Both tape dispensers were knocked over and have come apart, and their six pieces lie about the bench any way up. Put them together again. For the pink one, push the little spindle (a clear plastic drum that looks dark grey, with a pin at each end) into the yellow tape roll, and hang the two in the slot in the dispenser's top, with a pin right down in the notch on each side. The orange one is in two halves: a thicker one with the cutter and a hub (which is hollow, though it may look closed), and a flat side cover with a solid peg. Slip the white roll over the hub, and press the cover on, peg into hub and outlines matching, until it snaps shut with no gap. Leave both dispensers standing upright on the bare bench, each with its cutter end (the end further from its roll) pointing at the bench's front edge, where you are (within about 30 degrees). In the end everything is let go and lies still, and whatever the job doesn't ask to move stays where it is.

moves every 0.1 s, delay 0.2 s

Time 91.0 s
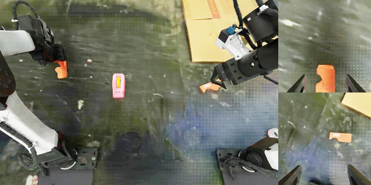C563 R569601316488595530591499540078 L408639367487586549597501524066

L499508503
L500509503
L499509504
L500506503
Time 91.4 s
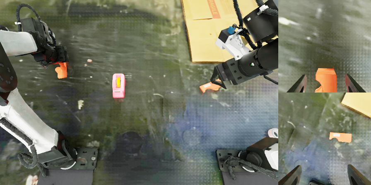C563 R569601316488595530591499540078 L408642368488587548597501524066

L500503503
hold
hold
hold
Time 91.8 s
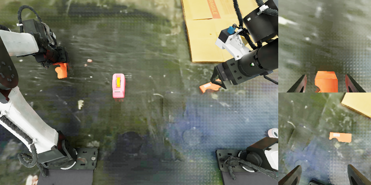C563 R569601316488595530591499540078 L408644369488587548597501524066

hold
L500501500499499500460
L500501500499499500460
L500500499499499500460
L500501498499499500467
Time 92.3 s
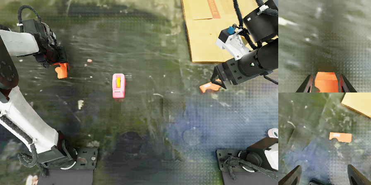C563 R569601316488595530591499540078 L408644369488587548597501524040

L499501498499499500468
L499501498499499500468
L501490498
L502478498
